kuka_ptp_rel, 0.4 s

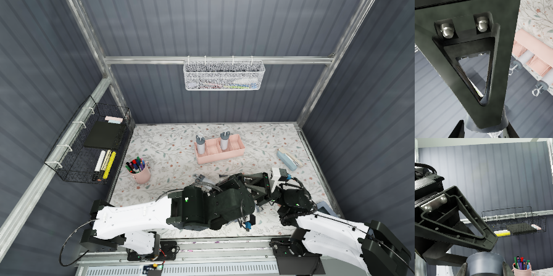R joints 44 57 17 76 -33 26, 142 -48 355, 13 87 48, 99 -10 -9, 31. L joints -86 80 93 -55 -47 90, 141 -25 373, 76 -47 -45, -3 67 -75, 35. Camera -127 74 900, 64 -1 -77, -2 -100 0

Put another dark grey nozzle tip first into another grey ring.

R: PTP_REL {A1 -1.17, A2 -0.99, A3 -0.69, A4 -1.63, A5 -0.44, A6 -0.16}
R: GRIP(19.5)
L: PTP_REL {A1 2.01, A2 -4.05, A3 -1.89, A4 1.02, A5 1.01, A6 -1.65}
L: GRIP(36.2)
